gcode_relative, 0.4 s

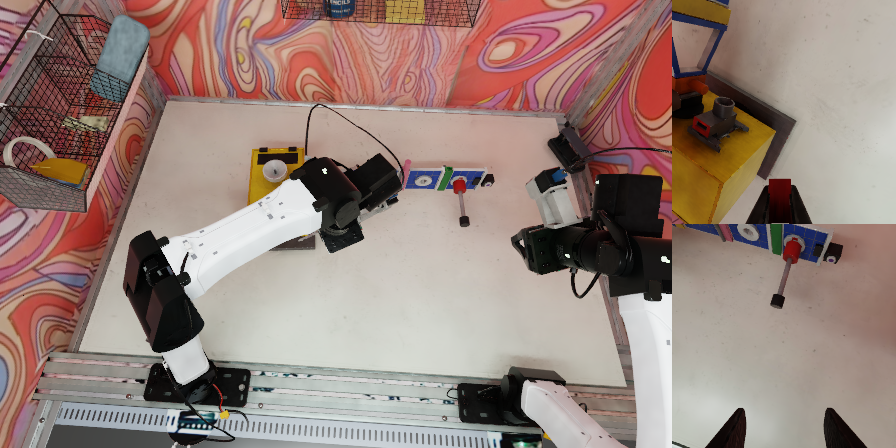R 234 -276 251, 54 18 -82, 33 -94 0, 46. L 280 55 180, 38 8 -92, -81 -45 -37, 12. Camera -87 24 853, 48 3 -88, 6 -100 0

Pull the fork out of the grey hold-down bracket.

T1 G91 G1 X0.0 Y0.0 Z0.0 A0.0 B0.0 C0.0 S46.5
T2 G91 G1 X-10.1 Y2.3 Z-47.1 A9.8 B10.6 C-6.8 S7.0
